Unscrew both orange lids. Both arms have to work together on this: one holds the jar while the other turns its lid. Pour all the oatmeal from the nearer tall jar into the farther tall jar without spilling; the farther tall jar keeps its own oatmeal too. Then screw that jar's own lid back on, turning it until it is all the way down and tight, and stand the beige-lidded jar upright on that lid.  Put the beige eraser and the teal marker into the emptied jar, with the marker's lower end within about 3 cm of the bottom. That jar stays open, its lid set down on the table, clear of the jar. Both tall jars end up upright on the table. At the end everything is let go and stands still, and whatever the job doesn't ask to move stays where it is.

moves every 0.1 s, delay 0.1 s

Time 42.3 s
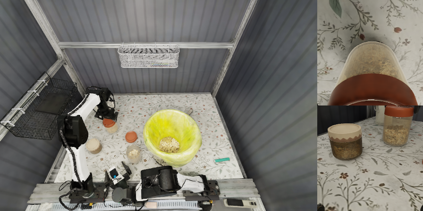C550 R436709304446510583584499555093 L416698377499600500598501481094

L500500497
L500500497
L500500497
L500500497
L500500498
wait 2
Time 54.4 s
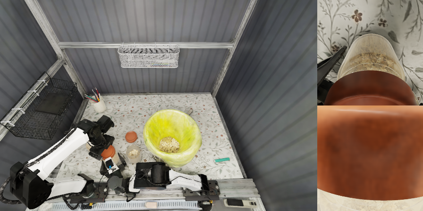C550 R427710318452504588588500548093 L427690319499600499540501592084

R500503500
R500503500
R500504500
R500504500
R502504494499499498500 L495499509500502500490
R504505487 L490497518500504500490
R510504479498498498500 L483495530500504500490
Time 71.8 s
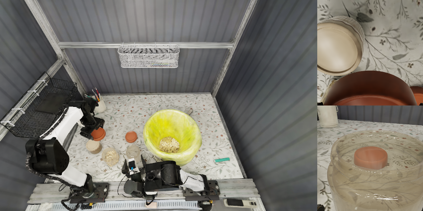C550 R463711316473508596596497527093 L407688346500600499541501591084

R516495470498487501500
R502495474498489502500
R490494478498491502500
R470494478498492503500
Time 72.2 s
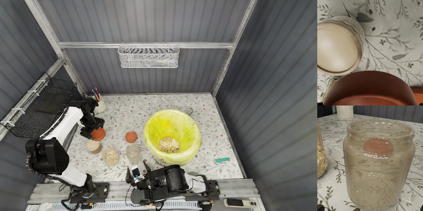C550 R466711307461510591591494540093 L407688346500600499541501591084

R458493476499491503500
R449494479499490502500
R448501484500489498500
R453508496501490495500
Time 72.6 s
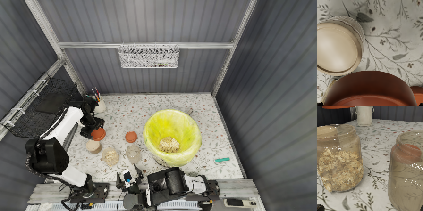C550 R452706300452509587588503548093 L407688346500600499541501591084

R456509506501491495500
R468509515501494495500
R478509520501497496500
R489509513501498496500
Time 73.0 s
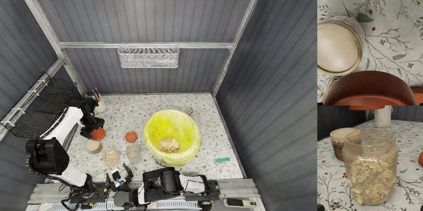C550 R438706301446509584584503554093 L407688346500600499541501591084

R495510504501498496500
R499510500501498496500
R500509499501498497500
R500509499501499497500
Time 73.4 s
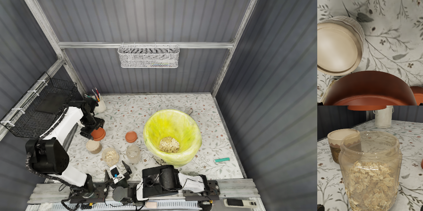C550 R437706304446509583584502555093 L407688346500600499541501591084

R501509499
R501507500
R500503500
hold
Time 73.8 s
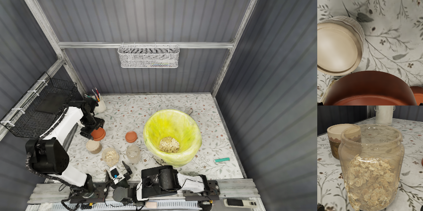C550 R437709304445510583583499555093 L407688346500600499541501591084

hold
hold
R495498506501501501500 L507501492500496500490
R489497513502501502500 L513501484500493500490
R484500519502502502500 L523501471500492500490
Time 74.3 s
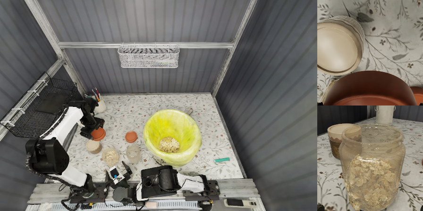C550 R436709304445510583583498555093 L407688346500600499539501592084

R483502524502503502500 L531499463501493500490
R484504526502504502500 L533498460502494500490
R485505525502503502500 L531499461501494500490
R487507522502503501500 L525502464500494500490
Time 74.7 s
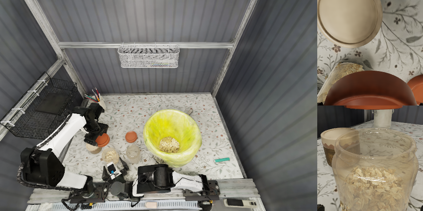C550 R431710312448507585585499552093 L416688335500600499536500593084

R489507520502502501500 L520504467499494500490
R493504512 L516506469499495500490
R496501506 L514506469499497500490
R498498501 L512506471
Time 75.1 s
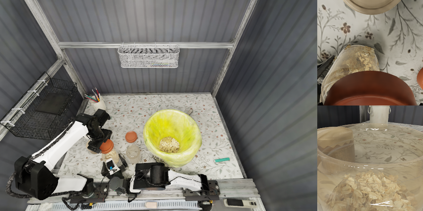C550 R428713318451506587587498549093 L424689325500600500534500594084

R498497501 L511507474499500500490
R498497500500500501477 L506505482
R498498500500500501477 L503504488
R498498500500500501487 L500503493
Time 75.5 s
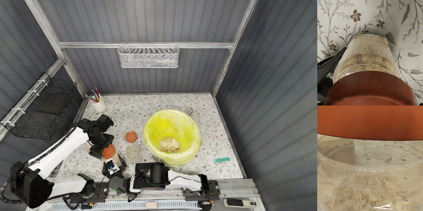C550 R428713318451505587587498550084 L427690320500600500535500594084

R499498501500500501488 L500502493
R499498500500500501488 L500502493
R499498500500500501488 L500502494
L501506496500500500490
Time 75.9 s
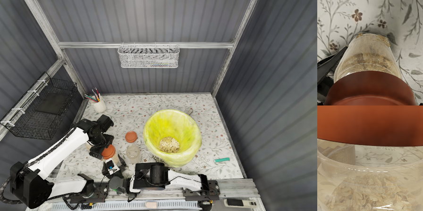C550 R428713318451505587587498550083 L427690320500600500534500594084

L501509499
L502511501
L502511504
L503511504
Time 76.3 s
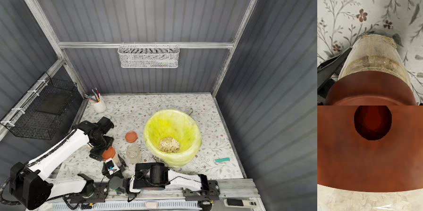C550 R427713318451505587587498550083 L426693319499600499534501594084

L502514501
L502514500
L502513498
L502508498
